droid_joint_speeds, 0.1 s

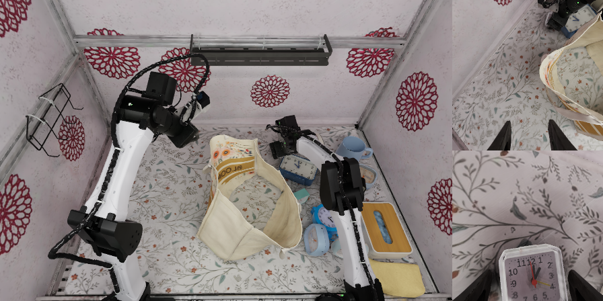R joints 13 145 121 -36 8 -3, 597 -196 21, 52 -4 -85, 20 -97 17, 82. L joints -15 106 129 -78 13 34, 402 157 334, 49 -36 -80, -76 -63 -18, 41. Camera -128 62 891, 64 -1 -77, -1 -100 0

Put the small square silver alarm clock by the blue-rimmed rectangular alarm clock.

[-0.11, -1.07, -1.00, -0.29, -0.10, 0.03, 0.12, -0.09, 0.07, 0.12, -0.11, -0.16, -0.45, 0.56]
